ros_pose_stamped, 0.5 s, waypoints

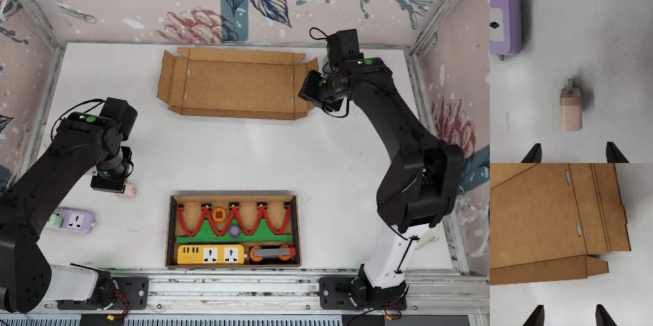R 471 -185 129, 38 26 -89, -24 -90 -37, 42. L 251 284 102, 1 22 -98, 100 -5 0, 51. Camera -12 -4 847, 38 -2 -92, 0 -100 2
right_pose: {position: {x: 0.4715, y: -0.1845, z: 0.1286}, orientation: {x: -0.959, y: 0.154, z: -0.173, w: 0.165}}
right_gripper: {position: 0.0416}
left_pose: {position: {x: 0.2507, y: 0.2836, z: 0.1024}, orientation: {x: -0.719, y: -0.686, z: -0.079, w: 0.076}}
left_gripper: {position: 0.0508}

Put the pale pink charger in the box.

right_pose: {position: {x: 0.4712, y: -0.1845, z: 0.1286}, orientation: {x: -0.959, y: 0.155, z: -0.173, w: 0.165}}
right_gripper: {position: 0.0420}
left_pose: {position: {x: 0.2485, y: 0.2851, z: 0.0396}, orientation: {x: -0.715, y: -0.692, z: -0.072, w: 0.071}}
left_gripper: {position: 0.0516}
